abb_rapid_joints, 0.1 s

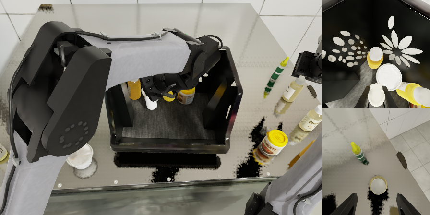R joints -39 103 74 -22 -5 -8, 380 -516 122, 55 -32 -78, -50 -86 0, 58. L joints -50 124 104 -59 -45 -83, 384 -41 114, 62 37 -69, 56 -82 7, 18. Camera -74 3 556, 63 -12 -76, -12 -99 5
T_ROB_R: MoveAbsJ [-39.2,102.8,74.2,-22.1,-5.1,-7.7], vmax, fine, tool0;
T_ROB_R: g_MoveTo 58.2;
T_ROB_L: MoveAbsJ [-50.5,124.3,103.6,-59.3,-45.1,-83.1], vmax, fine, tool0;
T_ROB_L: g_MoveTo 18.5;

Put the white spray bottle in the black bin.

T_ROB_R: MoveAbsJ [-39.2,103.1,74.9,-22.0,-5.3,-8.0], vmax, fine, tool0;
T_ROB_R: g_MoveTo 58.9;
T_ROB_L: MoveAbsJ [-50.1,124.1,102.2,-61.7,-48.6,-82.5], vmax, fine, tool0;
T_ROB_L: g_MoveTo 0.0;
